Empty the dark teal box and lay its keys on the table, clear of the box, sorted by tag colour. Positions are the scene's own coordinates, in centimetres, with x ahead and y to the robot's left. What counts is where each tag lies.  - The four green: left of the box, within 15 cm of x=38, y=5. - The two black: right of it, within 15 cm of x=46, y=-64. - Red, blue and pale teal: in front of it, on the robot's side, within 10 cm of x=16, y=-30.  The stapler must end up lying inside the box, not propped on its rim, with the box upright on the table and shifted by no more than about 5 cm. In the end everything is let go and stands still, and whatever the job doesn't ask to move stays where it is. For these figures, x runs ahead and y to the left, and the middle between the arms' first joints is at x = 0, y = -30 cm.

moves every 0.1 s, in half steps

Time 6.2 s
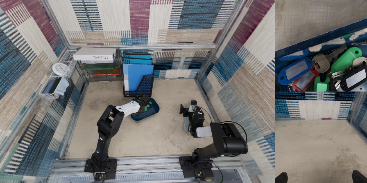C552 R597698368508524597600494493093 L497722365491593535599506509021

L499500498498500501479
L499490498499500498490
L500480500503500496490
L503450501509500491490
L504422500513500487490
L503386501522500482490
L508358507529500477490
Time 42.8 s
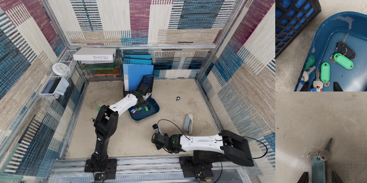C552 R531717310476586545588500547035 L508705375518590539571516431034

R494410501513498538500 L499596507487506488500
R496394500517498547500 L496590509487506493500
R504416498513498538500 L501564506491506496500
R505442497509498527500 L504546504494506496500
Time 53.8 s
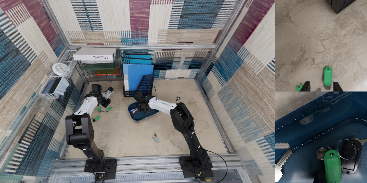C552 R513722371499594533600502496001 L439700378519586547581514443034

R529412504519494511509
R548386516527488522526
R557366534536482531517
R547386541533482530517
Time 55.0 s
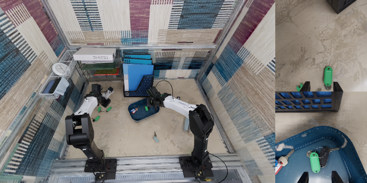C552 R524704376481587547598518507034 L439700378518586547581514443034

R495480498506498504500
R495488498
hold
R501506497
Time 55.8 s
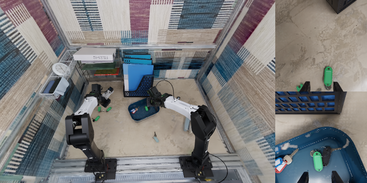C552 R523702375479585548598519508035 L439700378518586547581514443034

R506512490489502492466
R512524479479506486466
R492536479471506479486
R473550482467506474500
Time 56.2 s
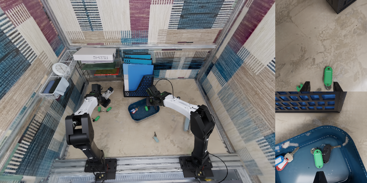C552 R521700375482588545598516507000 L439700378518586547581514443034

R469574487466506472500
R480586483466508472500
R504586480471508474500
R516580483476508479500
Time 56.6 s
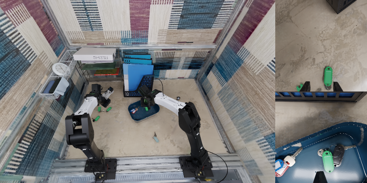C552 R515709375490593534599509506000 L439700378518586547581514443034

R521572483479506481500
R517568489483506484500
R514558493487506487500
R514550493489504487500
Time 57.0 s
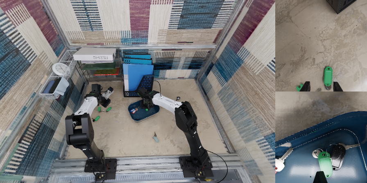C552 R516716373494596529600505505000 L439700378518586547581514443034

R513544494490504489500
R513540494490504489500
R513542496490504489500
R513542494490504489500
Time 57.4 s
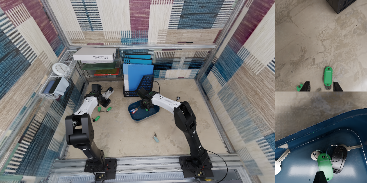C552 R516718373495596528600504504000 L439700378518586547581514443034

R513538494492504488500
R513532494493504490500
R513530494493504490500
R513528494494504492500
R513528494494504492500
R513528494494504492500
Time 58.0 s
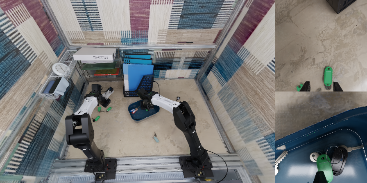C552 R516719373497596527600502504000 L439700378518586547581514443034

R513526494494504492500
R509520496495502494500
R505508497
R505506497
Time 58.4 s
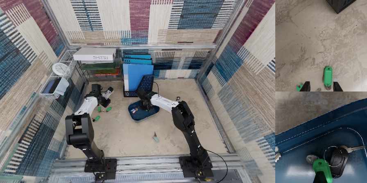C552 R517721373499597526600500503000 L439700378518586547581514443034

R505506497
R505506497
R504506498
R503506496
R503506496
R503506496
R504506498
R503504496
R503504496
R503506496
R501504497
R501504497
R501504497
R502504499
R498506496
R494508496
R486508494
R478508491
R470508490
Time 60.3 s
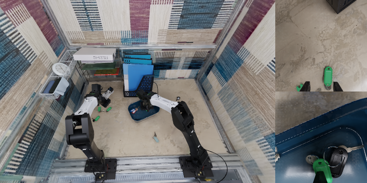C552 R517721373502596527600498502000 L439700378518586547581514443034

R463508485
R460508487496500504500
R459508485495498507500
R463510485495498507500
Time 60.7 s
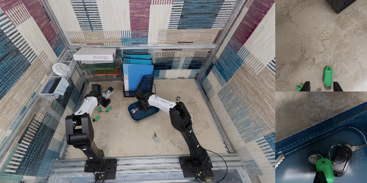C552 R515722373504596528600495501000 L439700378518586547581514443034

R470508486496498509500
R473494487496498511500
R474480488499498512500
R486444494508502521514
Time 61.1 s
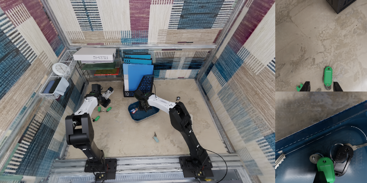C552 R515722373505596528600495501000 L439700378518586547581514443034

R497408499519508529510
R521384510530518538526
R535360534546530546517
R519354555551528548516
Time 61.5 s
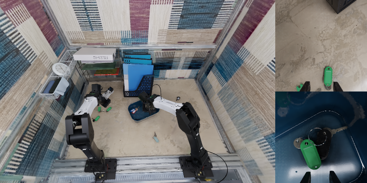C552 R523717368500595532600502493030 L439700378518586547581514443034

R505366564549524545507
R485396555538514535500
R481422538528508524500
R479430529521504521500
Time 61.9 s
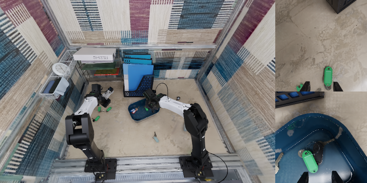C552 R525710373494591542598513485035 L439700378518586547581514443034

R479430524521502519500
R480432523520502517500
R481432521519500515500
R485436519516500514500
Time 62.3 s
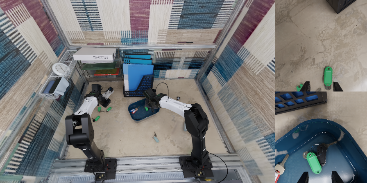C552 R524707374492589545597517485035 L439700378518586547581514443034

R487448515514500511500
R492468511508500507500
R494490505
hold
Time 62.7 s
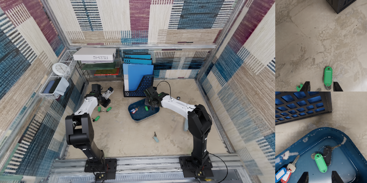C552 R522702376488586550597521486035 L439700378518586547581514443034

hold
hold
hold
R500506500
R501508497
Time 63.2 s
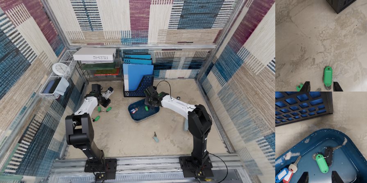C552 R522701376488586550597522486035 L439700378518586547581514443034

R501508497
R501508497
R501508497
R501508497
R496508497499492498500
R491508496501486497500
R479508493504466496500
R466508490508446494500
R453510488513428489500
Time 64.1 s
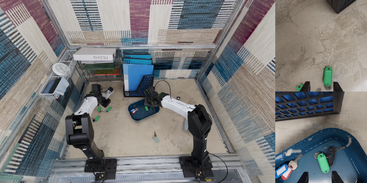C552 R520702376483585549598520500035 L439700378518586547581514443034

R445504485515416490500
R436498485520408490500
R433498482521402492500
R432500480521400492500
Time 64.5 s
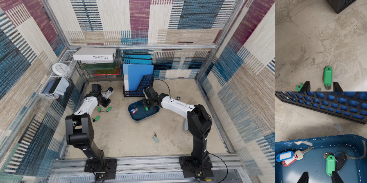C552 R513702375468583545591514539035 L439700378518586547581514443034

R431502479521400492500
R432506480520400490500
R431506483520400490500
R432504480518398491500
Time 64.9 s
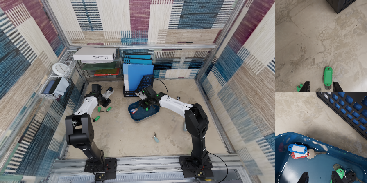C552 R503701374454581535565504576035 L439700378518586547581514443034

R437508473515398490500
R441512467514398488500
R447518462512400487500
R452520457510404488500
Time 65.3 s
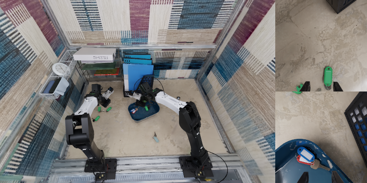C552 R494700374446581521526493596035 L439700378518586547581514443034

R456522453508408489500
R467524452504426489500
R478522453500442491500
R492522457495462494500
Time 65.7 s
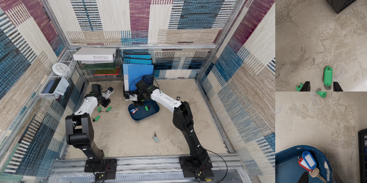C552 R488701372445583508494486599035 L439700378518586547581514443034

R498520465494474496500
R499518471492484497500
R497516477491488500500
R495516480492490502500
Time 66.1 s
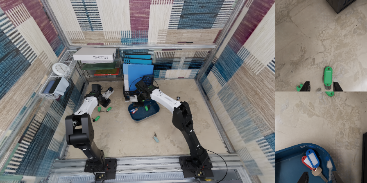C552 R488701370446584505488486598035 L439700378518586547581514443034

R495516480492492502500
R496514484494494501500
R498512487495496498500
R499510489
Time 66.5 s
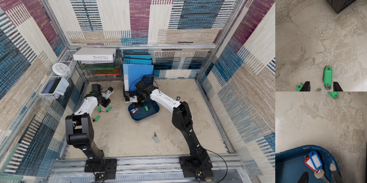C552 R488702369445584501485489598035 L439700378518586547581514443034

R499508494
hold
R501496502
R500494504
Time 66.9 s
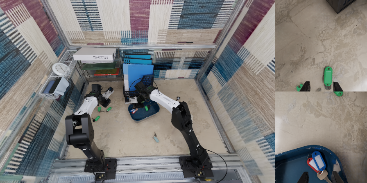C552 R488703368446584500484490598035 L439700378518586547581514443034

R499494503
R500494504
R500496504
R499494503
R499496503
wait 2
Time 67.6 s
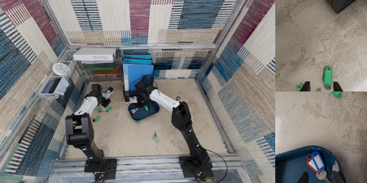C552 R488703368446584500485490598035 L439700378518586547581514443034

hold
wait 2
R495496503500504509500
R489492505499506516500
R491516500493510517500
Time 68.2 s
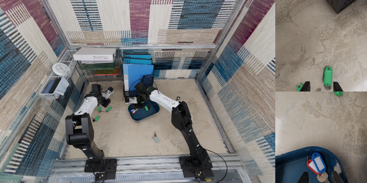C552 R487706367445583499486492599035 L439700378518586547581514443034

R495526498490510516500
R491532504492508511500
R487532513493506508500
R487534518496504506500
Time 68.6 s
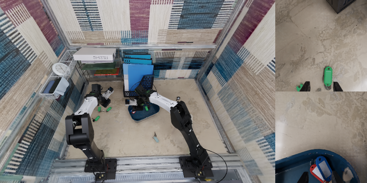C552 R486712366443582497488496599035 L439700378518586547581514443034

R493550513492504502500
R500548509493504499500
R500534509494504501500
R498518510
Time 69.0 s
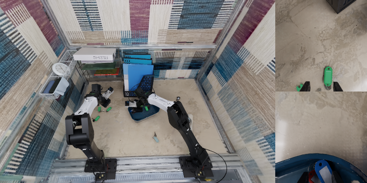C552 R486720366445583494489500599035 L439700378518586547581514443034

R497512513
R496512511497502504500
R498516510
R499514507
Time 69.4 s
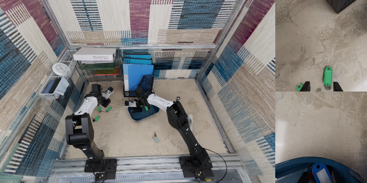C552 R486721367444583494489500599035 L439700378518586547581514443034

R502510504
R503506505
R503506505
R503506505
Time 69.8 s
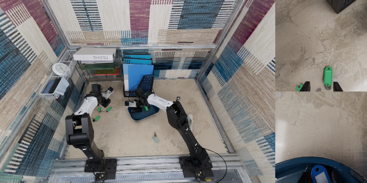C552 R486721367444583494489500599035 L439700378518586547581514443034

R502504504
R501504502
hold
hold
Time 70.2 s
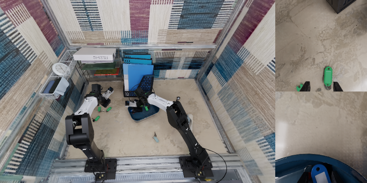C552 R486721367444582493490501599035 L439700378518586547581514443034

hold
hold
hold
hold
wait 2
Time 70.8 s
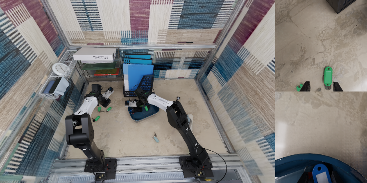C552 R486721368443582494490501599035 L439700378518586547581514443034

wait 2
R502502499
R502502499499500498466
R502502499499500498466
R504504498501500497481
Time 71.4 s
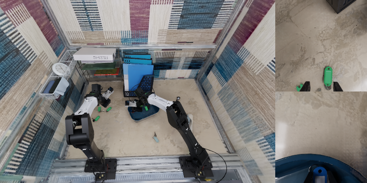C552 R485721368443582493490501599021 L439700378518586547581514443034

R502502499501500497481
R502502499501500497481
R504488498502500499490
R502474499503500501490
R505438497509500504490
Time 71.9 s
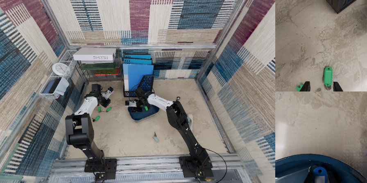C552 R486721368443582493490501599021 L439700378518586547581514443034

R506400495513500509490
R508364494520500513490
R504328498525500519490
R498334501526500521490
